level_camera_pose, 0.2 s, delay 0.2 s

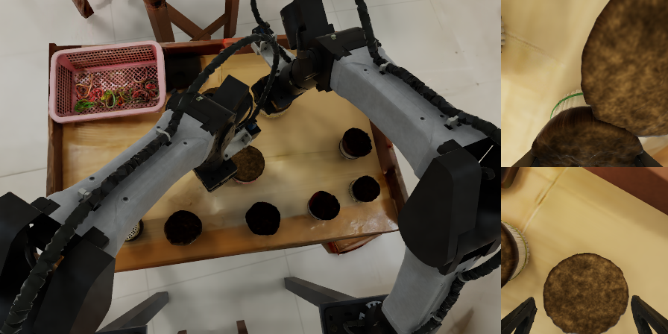R 108 571 336, -21 93 30, 78 -2 62, 91. L -27 606 163, 0 100 0, 61 0 -79, 60. Camera 636, 9 96 27, 100 -10 0
R527643334479593530578498562091 L493652291500600500561500421060

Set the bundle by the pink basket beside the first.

R527652335481595526579498561092 L493652291500600500561500421089
